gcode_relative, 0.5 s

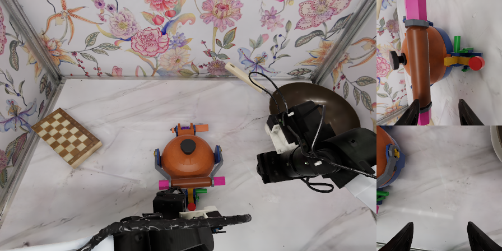R 248 -215 180, 34 6 -94, 18 -98 0, 70. L 183 29 129, 74 -16 -65, -66 -3 -75, 51. Camera 8 8 696, 58 -1 -81, 0 -100 1

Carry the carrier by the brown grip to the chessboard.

T1 G91 G1 X0.0 Y0.0 Z0.0 A0.0 B0.0 C0.0 S71.2
T2 G91 G1 X1.1 Y-0.2 Z-19.4 A3.8 B-7.9 C-5.0 S52.3
